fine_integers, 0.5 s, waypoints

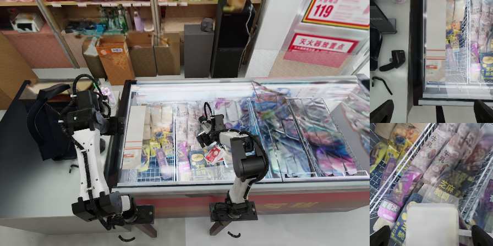R 386 -138 34, 49 28 -83, 54 -84 4, 94. L 269 277 315, 47 1 -88, 2 -100 0, 94. Camera -182 -7 991, 57 -2 -82, -3 -100 0
38573,-13830,3385,-27616,-8260,-8636,9400,26853,27693,31530,-30395,-269,-7593,9400

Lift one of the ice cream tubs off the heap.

38584,-13828,3341,-27657,-8148,-8481,6473,26851,27692,31531,-30395,-268,-7593,9400
